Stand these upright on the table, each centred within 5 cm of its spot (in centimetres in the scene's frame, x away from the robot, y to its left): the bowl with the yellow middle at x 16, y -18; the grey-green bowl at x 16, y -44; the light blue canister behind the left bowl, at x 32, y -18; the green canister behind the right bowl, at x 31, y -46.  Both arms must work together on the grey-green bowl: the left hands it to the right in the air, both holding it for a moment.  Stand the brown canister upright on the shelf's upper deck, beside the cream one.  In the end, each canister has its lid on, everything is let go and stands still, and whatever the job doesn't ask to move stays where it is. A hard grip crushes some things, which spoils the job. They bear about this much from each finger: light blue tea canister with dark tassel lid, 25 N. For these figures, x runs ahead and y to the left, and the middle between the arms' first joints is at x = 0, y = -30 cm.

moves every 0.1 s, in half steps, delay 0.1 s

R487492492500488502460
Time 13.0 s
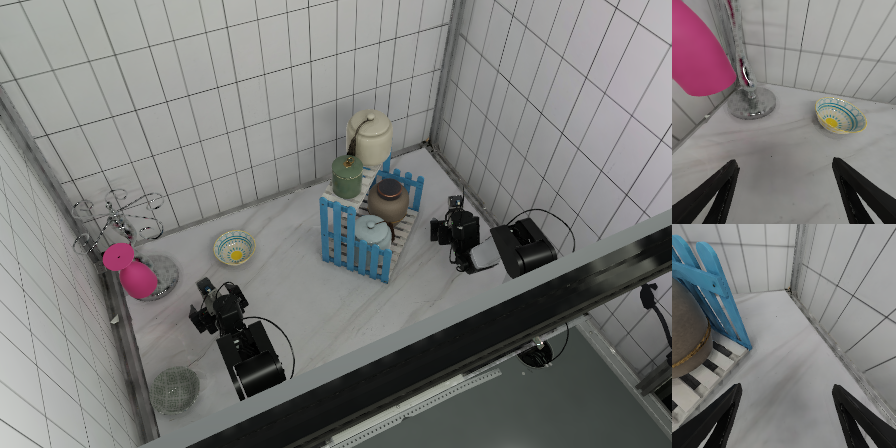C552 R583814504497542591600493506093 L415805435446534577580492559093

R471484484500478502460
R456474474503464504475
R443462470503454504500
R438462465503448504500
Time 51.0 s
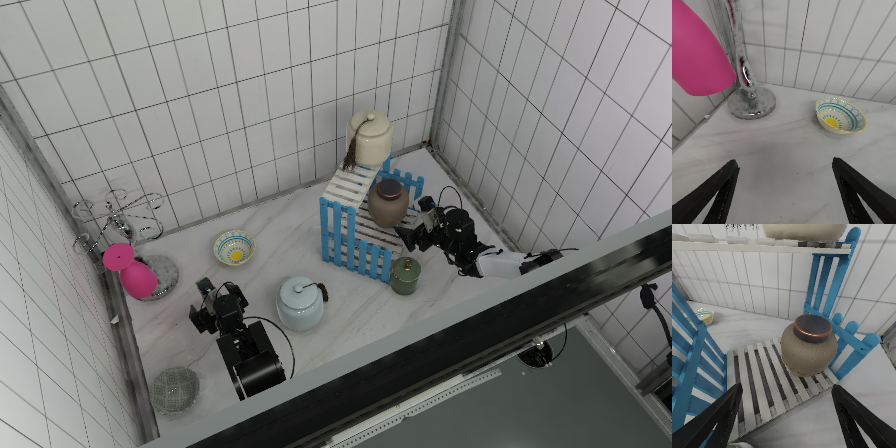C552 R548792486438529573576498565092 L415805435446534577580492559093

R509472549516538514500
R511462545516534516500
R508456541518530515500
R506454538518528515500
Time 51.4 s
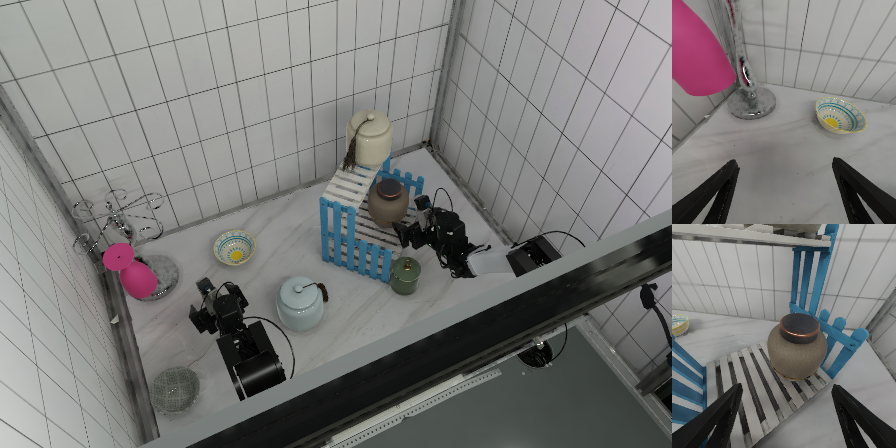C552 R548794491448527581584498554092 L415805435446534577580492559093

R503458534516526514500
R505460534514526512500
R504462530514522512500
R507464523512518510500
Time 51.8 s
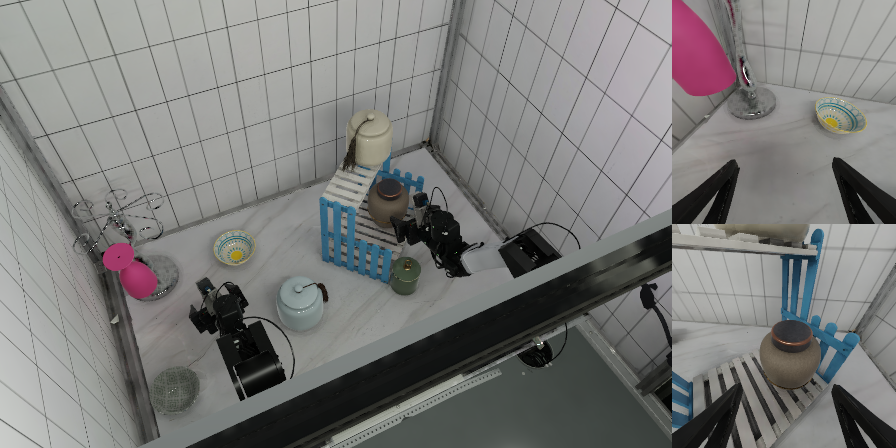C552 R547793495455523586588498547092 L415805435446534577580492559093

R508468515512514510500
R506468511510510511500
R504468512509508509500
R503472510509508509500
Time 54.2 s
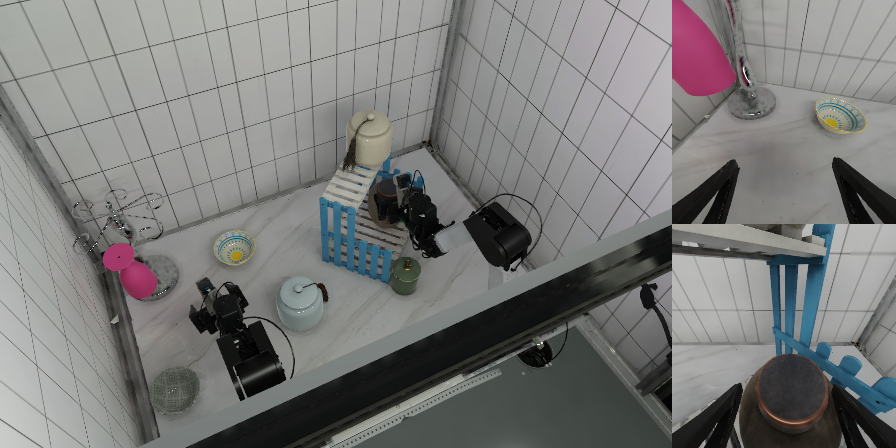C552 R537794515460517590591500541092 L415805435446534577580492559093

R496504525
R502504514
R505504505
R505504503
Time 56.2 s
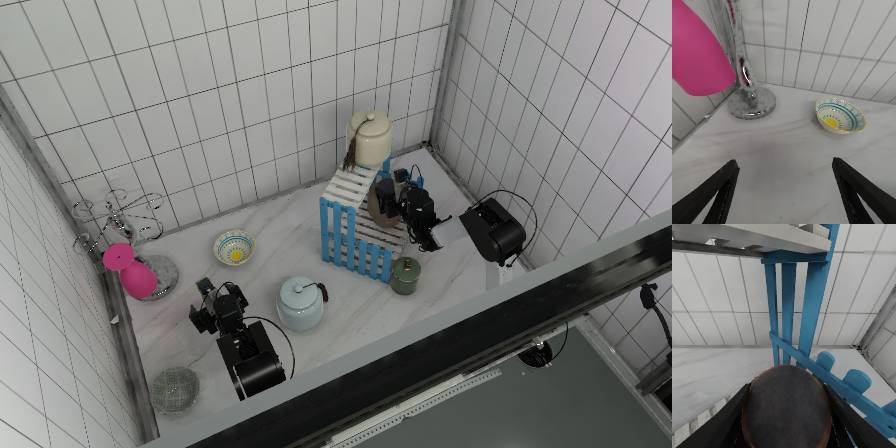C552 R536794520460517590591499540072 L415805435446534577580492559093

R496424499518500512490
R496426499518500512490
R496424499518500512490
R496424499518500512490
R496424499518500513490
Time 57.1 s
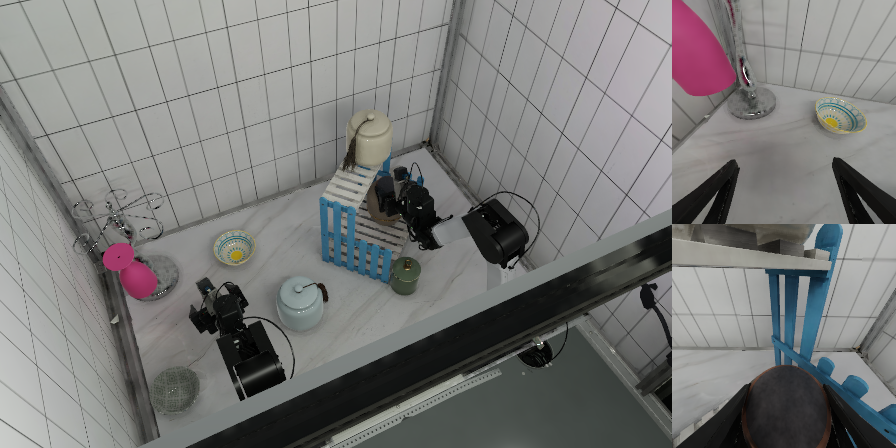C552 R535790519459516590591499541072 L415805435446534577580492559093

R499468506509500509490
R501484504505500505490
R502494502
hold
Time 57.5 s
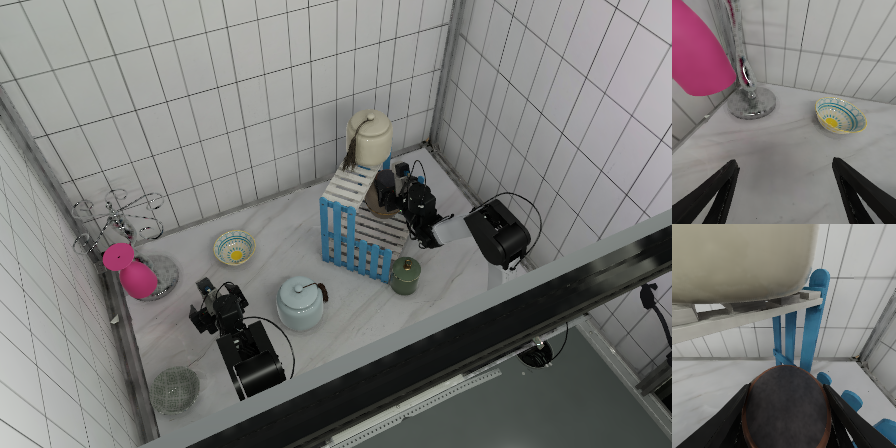C552 R535785520459510591591500541072 L415805435446534577580492559093

hold
hold
R511500490496500499490
R521498479491500495490
R527494466489500494490
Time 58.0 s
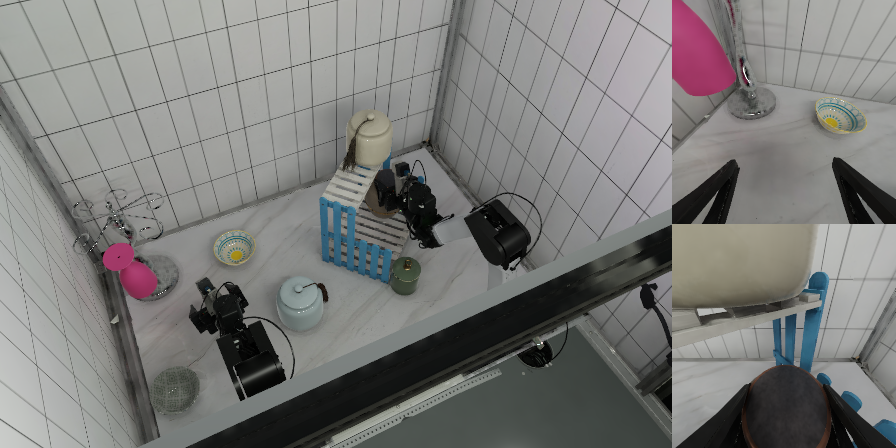C552 R535784520459509591591501541072 L415805435446534577580492559093

R532504457484500490490
R533518453482500488490
R529532451478498485490
R527534450475498483490
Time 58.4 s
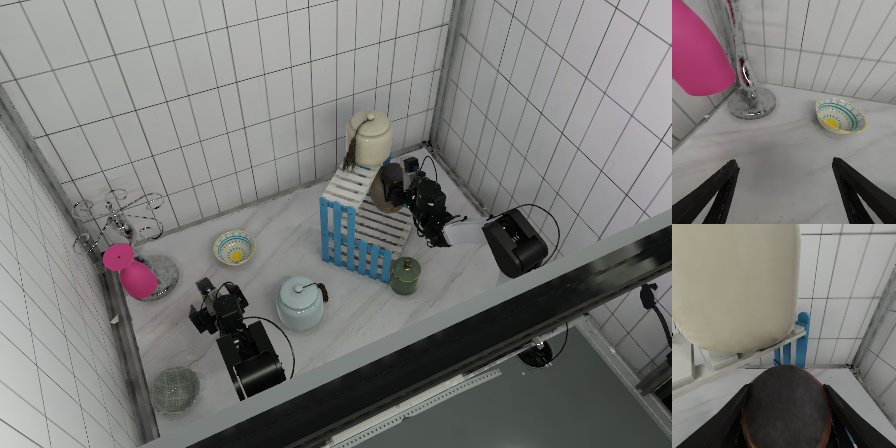C552 R539773514459505591591501541072 L415805435446534577580492559093

R523526448478498485490
R523520448480498487490
R521518448480496487490
R515522449480496487490
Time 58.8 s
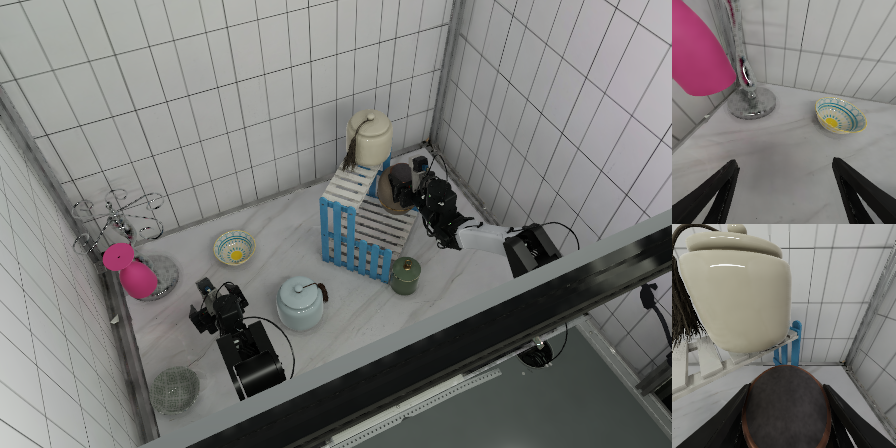C552 R543766507459507591591501541072 L415805435446534577580492559093

R513526450480496485490
R509528452480496485490
R507528454480496485490
R504524457480496485490
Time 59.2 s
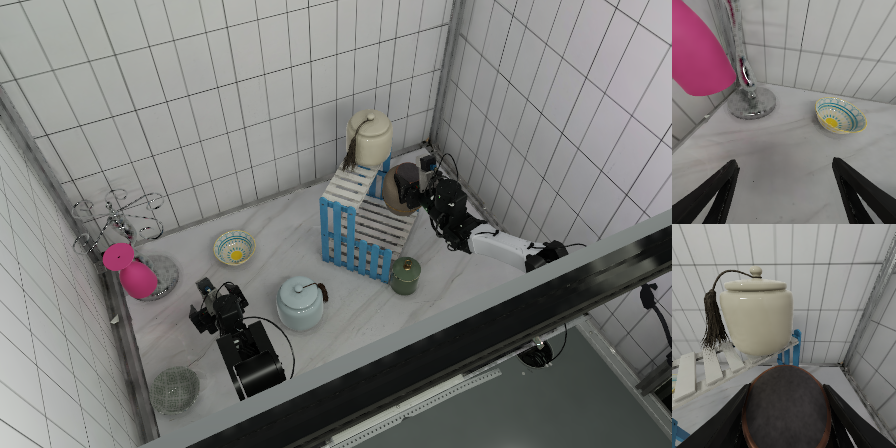C552 R545758500456507590590501544072 L415805435446534577580492559093

R500516460480496485490
R496506462482498487490
R495490466484498488490
R493480467488500490490
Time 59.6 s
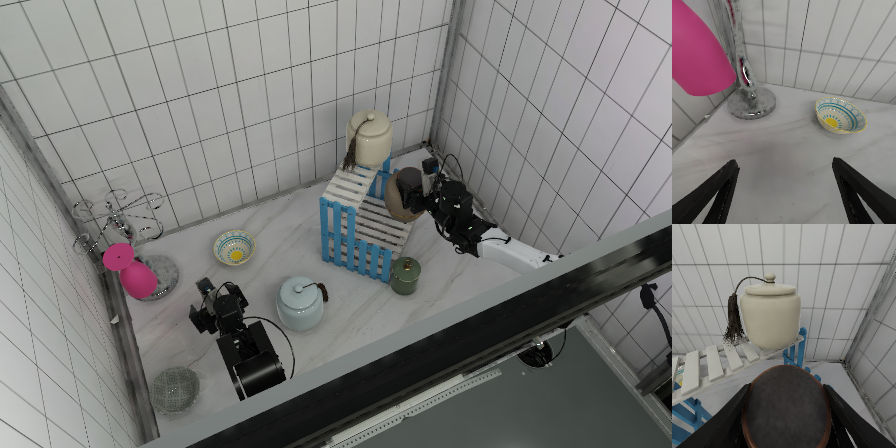C552 R545754492453511588588501547072 L415805435446534577580492559093

R491478467488500490490
R487478468488500490490
R485480470486500488490
R481478470486502488490
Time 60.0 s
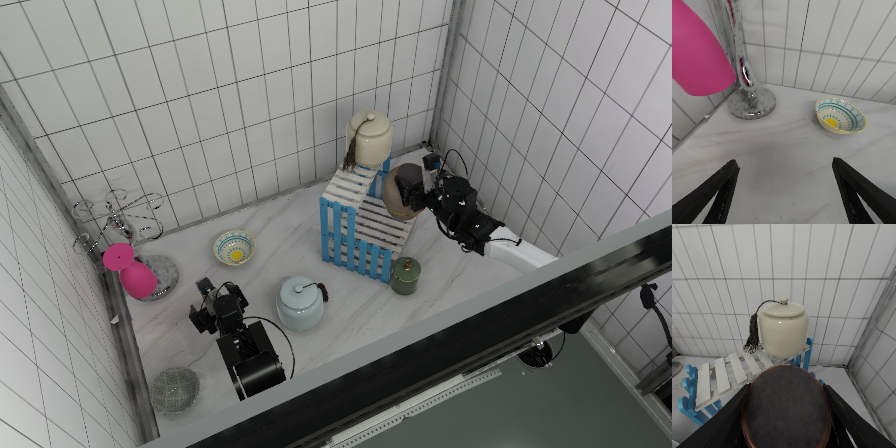C552 R543744486450509586587501550072 L415805435446534577580492559093

R477476469486502488490
R471474468488502488490
R468474472488502486490
R476500487485504484490
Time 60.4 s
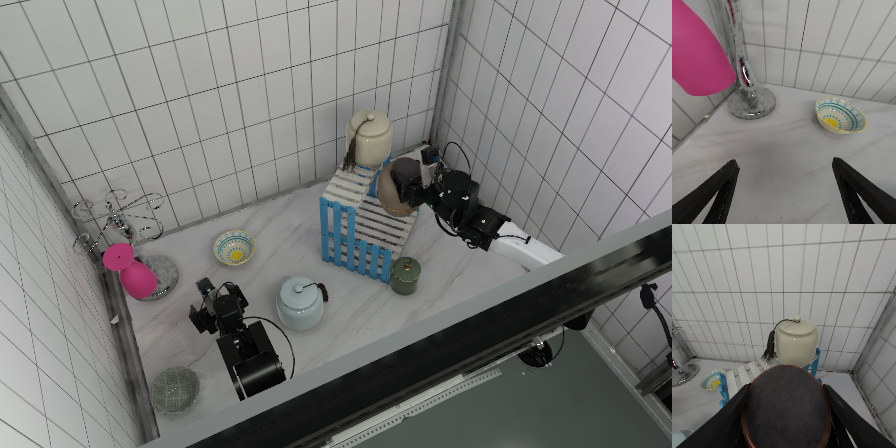C552 R539731478447508584585502553072 L415805435446534577580492559093

R467508495485504482490 L499500482494504503460
R459512494485504478490 L501500464488510504460
R457516496485502478490 L502500461486510504471
R449504495487500482490 L505500449481514507491
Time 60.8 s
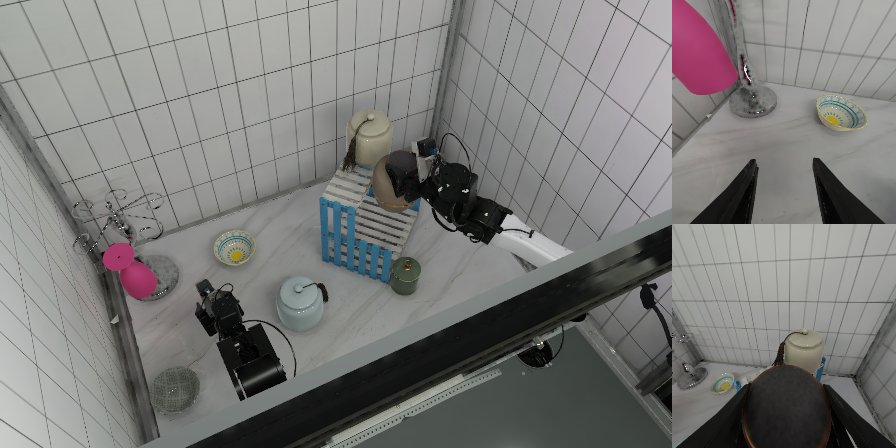C552 R534722474445508583584503555072 L414805432446535577581493559052

R449498499489502481490 L510508442475520508500
R450506503489502481490 L512518442475520508500
R439510511489500481490 L515518435471524508500
R434518520489500479490 L520524430467528507500
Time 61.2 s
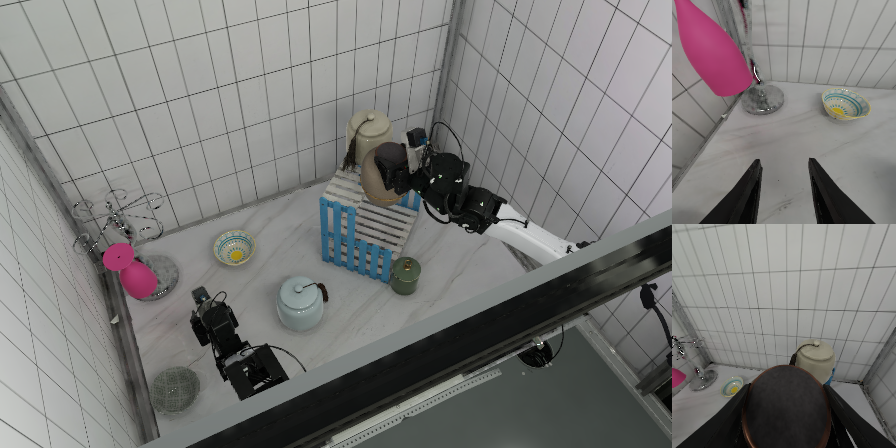C552 R527713472443508582582503557072 L413803424448537577583501555046

R423530538489500479490 L518522418463530508500
R416540549489498479490 L522524414461534508500
R418558561489498479490 L528532415458536506500
R419566569489496479490 L534538414458538504500
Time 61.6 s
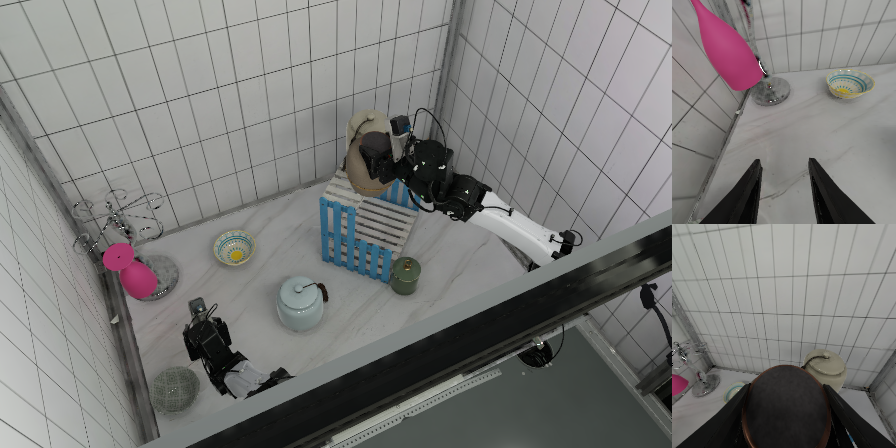C552 R518708476442508581582503558072 L411801411452544575587514547046

R424572572491496481490 L536534416460540504500
R428570571491494483490 L534526418462542504500
R436566560494494487490 L533518422464542505500
R445560549497494490490 L534512426467544507500
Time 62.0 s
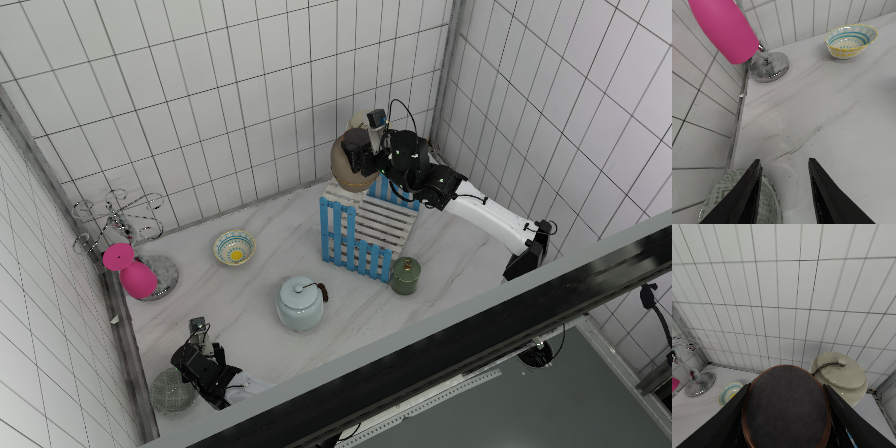C552 R508715486442514580581501558072 L411805396458557570591525534046

R458556532499496492490 L536512426469544507500
R467556525499496494490 L536512430471542506500
R475554520499498492490 L536508454478536503500
R479568519496500488490 L537508464482534501500
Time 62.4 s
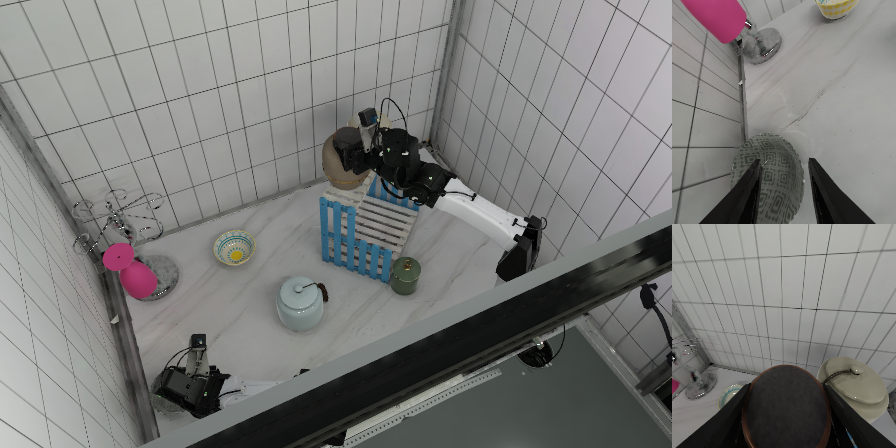C552 R504717489440513579579502561072 L411806383463567565592534518046

R482570517496500486490 L533508467484532500500
R484568516496500486490 L525504464486526500500
R486564514496500486490 L522502470490524499500
R490552514496500488490 L522498487496520499500
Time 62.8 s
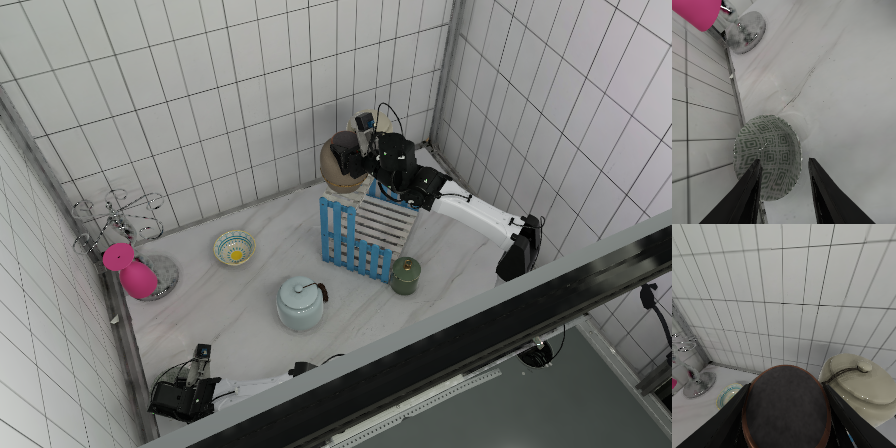C552 R503721490439514578579502561072 L413808376468573561593537505046

R492548513497500490490 L523496491498518498500
R492548511497502490490 L521494493500516498500
R492552511497502490490 L517494491500514498500
R494552511496502488490 L515494490500512498500
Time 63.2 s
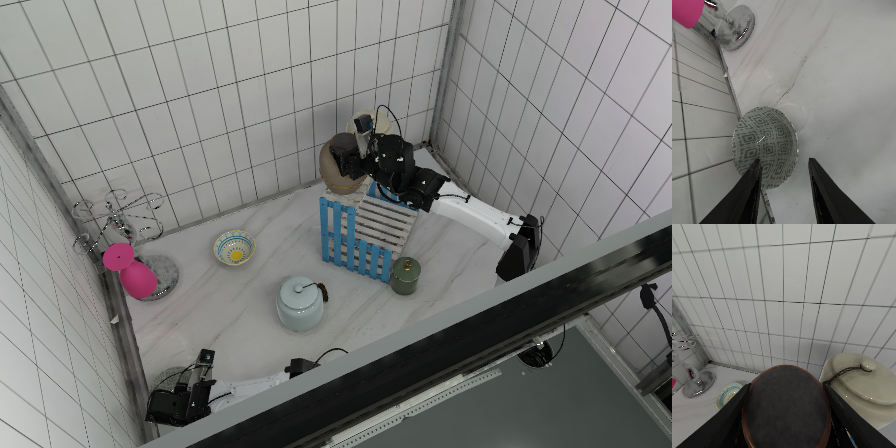C552 R502723490439514578579502561072 L414809373470575559592538498046

R496552511497502490490 L515494492500512498500
R495548509497502490490 L515494490500512498500
R497544509497502490490 L516494496501510496500
R499536506497502490490 L516494502503508495500
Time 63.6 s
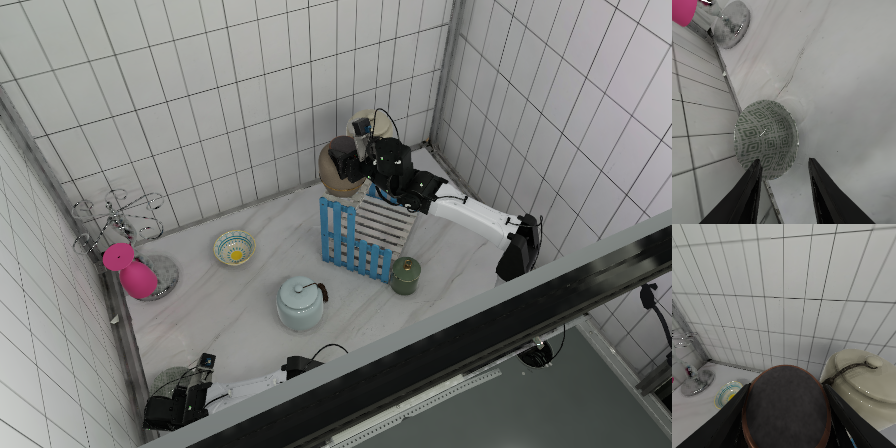C552 R502726491439514578579501561072 L414809370470576557591540493046

R499532506497502492490 L515494506505506493500
R499532506497502492490 L513492506505504493500
R499534506497502490490 L513492506507504493500
R499532506497502490490 L513492506507502495500
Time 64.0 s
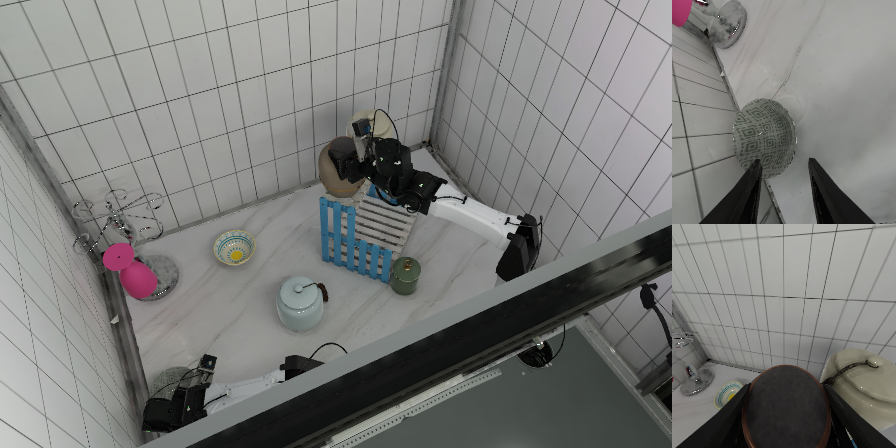C552 R502727491439515578579501561072 L414809370472577557591540491046

R501524506499502492490 L511494506505502495500
R501518506499502494490 L509496507505502495500
R501514506 L505496505
R501506504 L503496504
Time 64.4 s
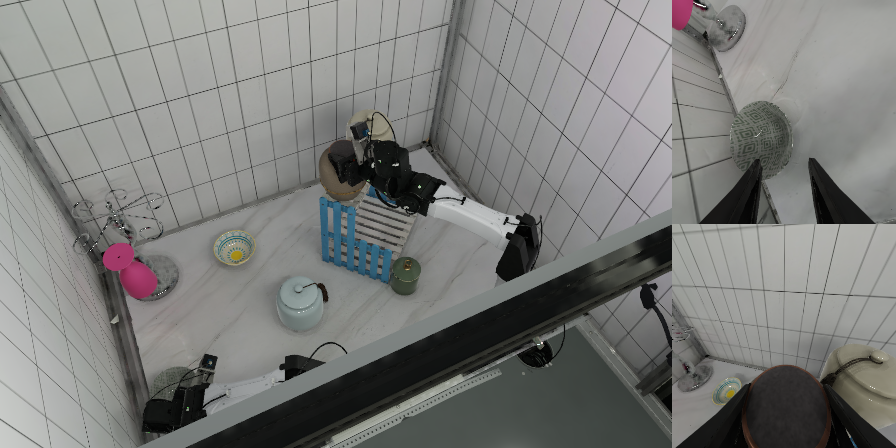C552 R502729491440517578579500561072 L416808370474576559592538492046

R501506504
R500506502
R498506502
R498506502
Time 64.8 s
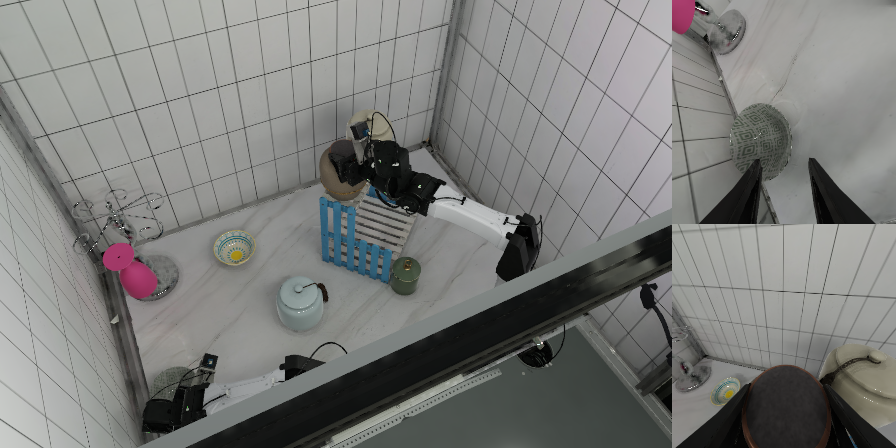C552 R502729491440517579580499561072 L416808370475576560592538492046

R498506502
R498506500
R498506500
R498506500
R498506500
R498506500
R498504500498498498522 L499518506
R498506500500498498522 L498534512
R498508500498498498516 L496556525
R498522498495498493500 L497572535
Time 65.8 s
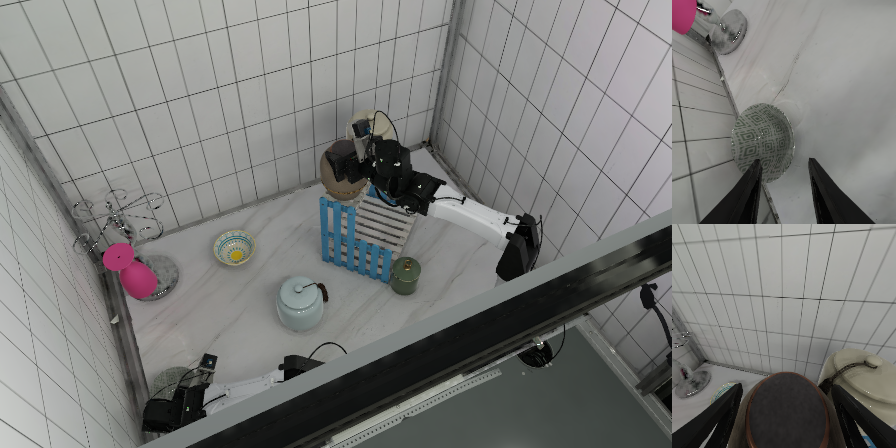C552 R502727492440513579580501560092 L415809371474575560592539491046

R500528498493498491500 L491566534498496498495
R500528498493498491500 L480554527496494503495
R500526498493498491500 L473540522497492505490
R500522498495498493500 L476538518497492505490
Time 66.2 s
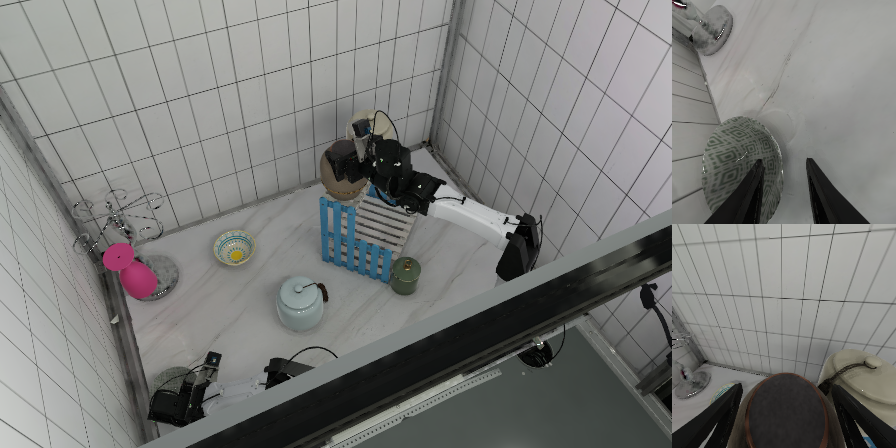C552 R502727492440513579580500560092 L416818377478576561593536489039

R498516498495500495500 L485528510497492505490
R498510498 L492520501496492503490
R498506498 L496514499496494503490
L502514498496496501490
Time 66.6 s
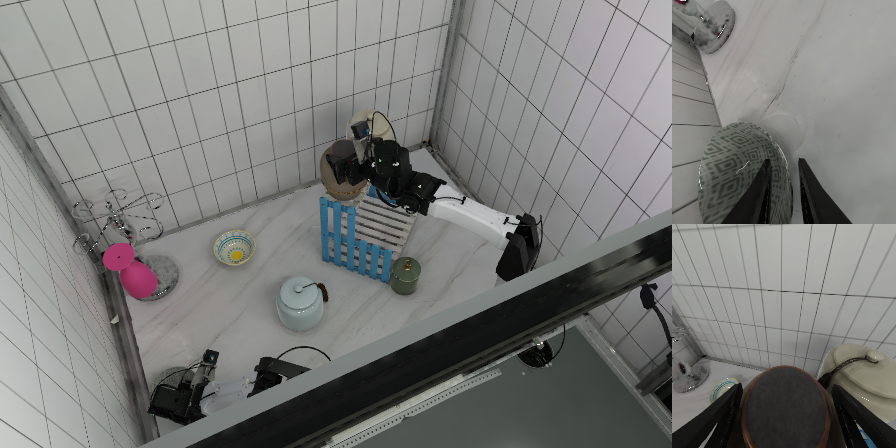C552 R502729492441517579580499560092 L413821379475575561592538491024

L506516497496496499490
L508516497495496497491
L508514497495498497493
L502508498496498499495
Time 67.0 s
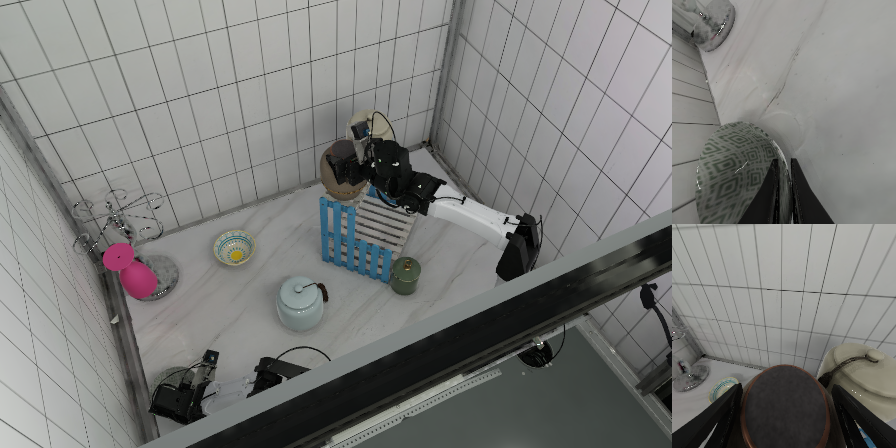C552 R502730492441517579580499560092 L413822379474575560592539492009

L504506497498498498495
L504506497498500498495
L505506495498500498495
L513492494497500496505
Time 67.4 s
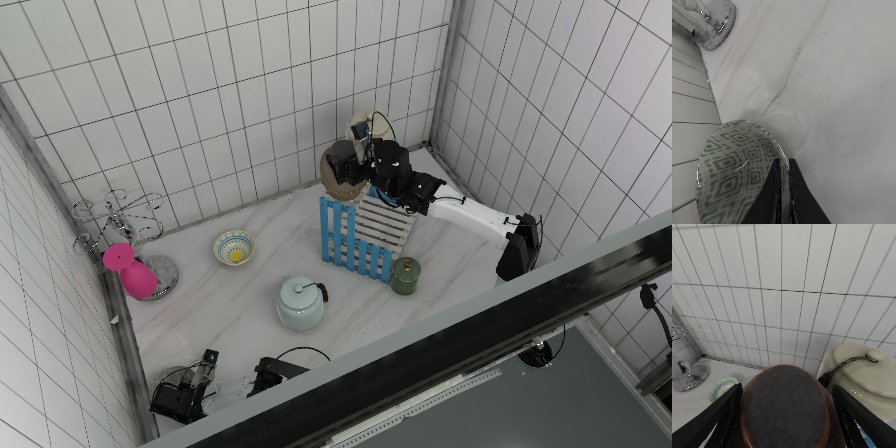C552 R502730492441517579580499560092 L412822380473575560592539492007

L521478493
L529464490
L527454494
L518450497
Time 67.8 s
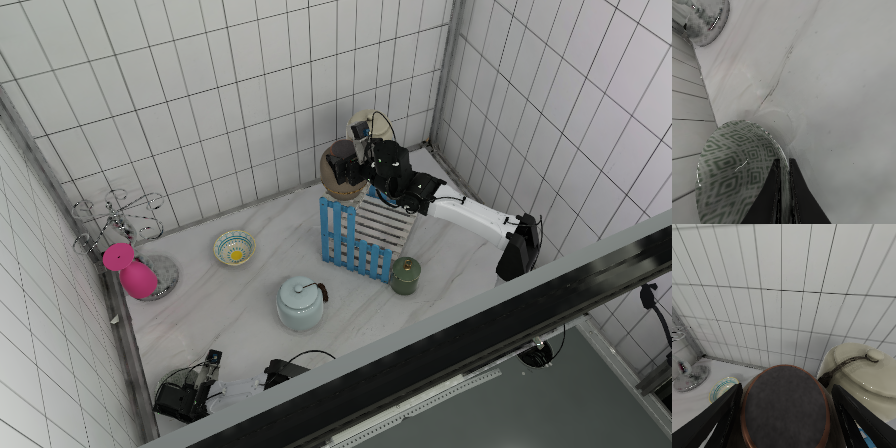C552 R502730492441517579580499560092 L417821378475578558593535492008

L506448501505502507500
L497448505505502509500
L487444508506504513500
L483444509508504515500
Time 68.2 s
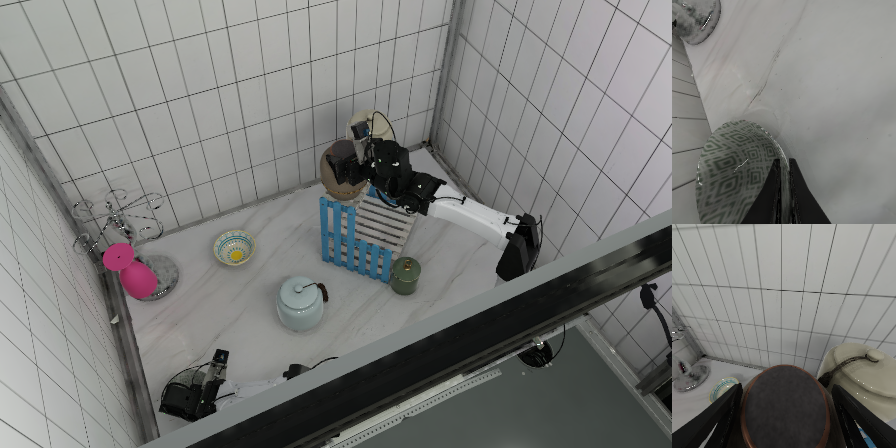C552 R502730492441517579580499560092 L422819377478580556595531492008

L483444507508504515500
L483444509508504515500
L483442509508504515500
L479448509509504517500
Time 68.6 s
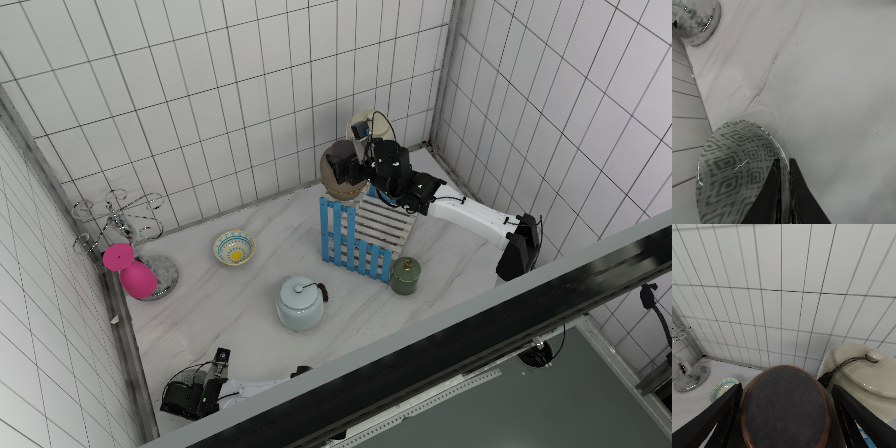C552 R502729492441517579580499560092 L423816376479580556595530492008

L477452509509504517500
L475458510509504517500
L473458510509504517500
L471458510509504517500
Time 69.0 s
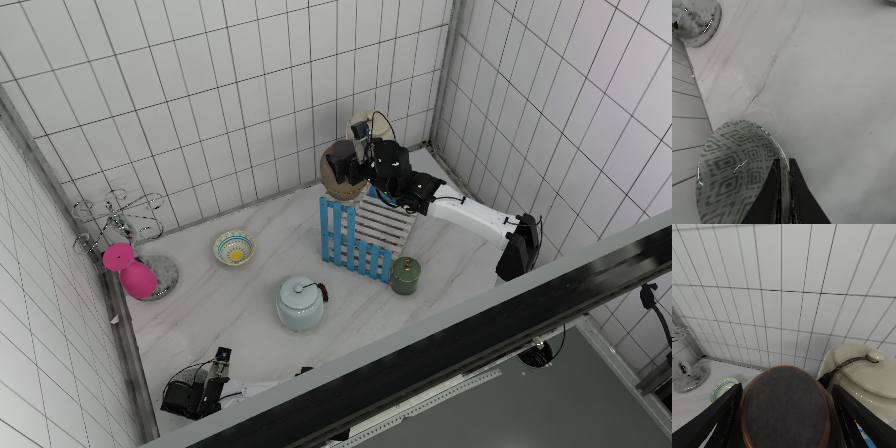C552 R502729492441517579580499560092 L424815376479580556595530492008

L471458510509504519500
L473462512509504517500
L483472511508504513500
L491484509507504507500
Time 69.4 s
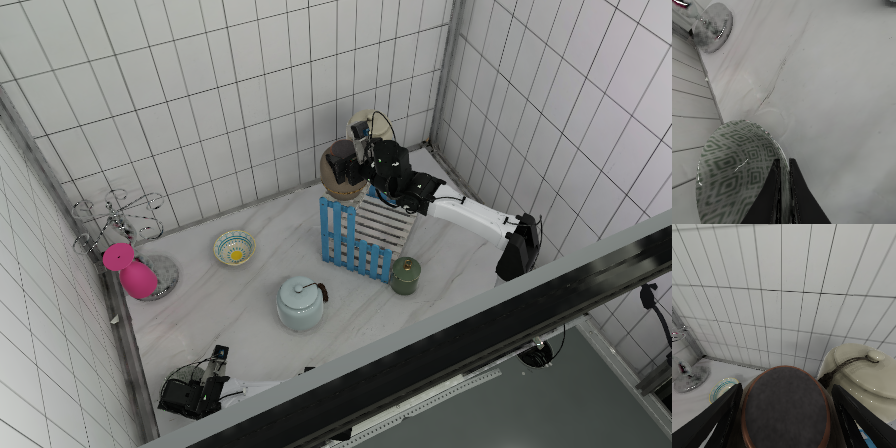C552 R502729492441517579580499560092 L421812376475578557593535492008

L497492507505504503500
L497496505
L498498502
hold
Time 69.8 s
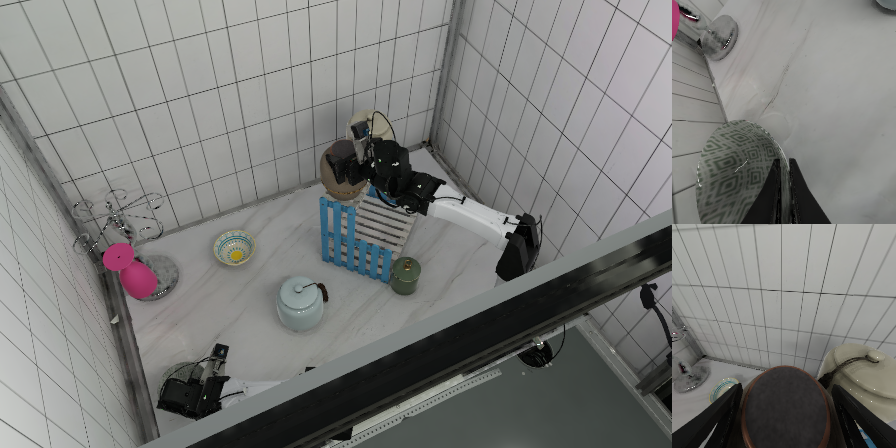C552 R502729492441517579580499560092 L421810377475576559592538491008

hold
hold
hold
L519494505500508498490
L536486513500516498493
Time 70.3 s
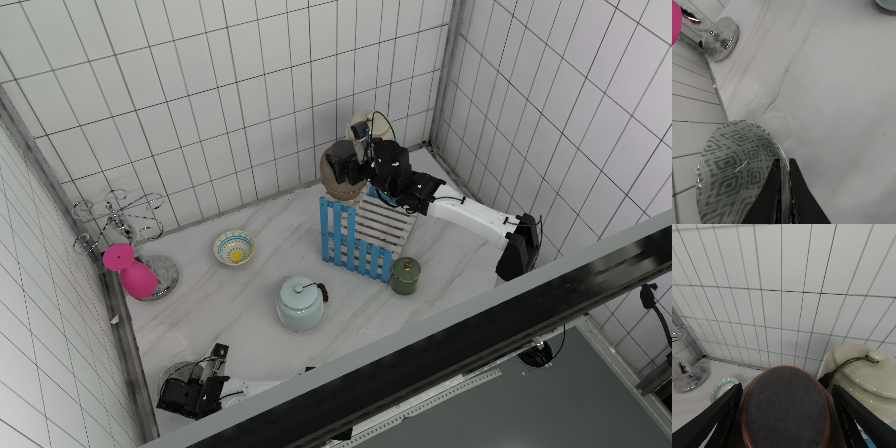C552 R502729492441517579580499560092 L421810378474576560592538491008

L562476521500528498494
L581470528500536498494
L594470531499540496494
L599474528497540492494
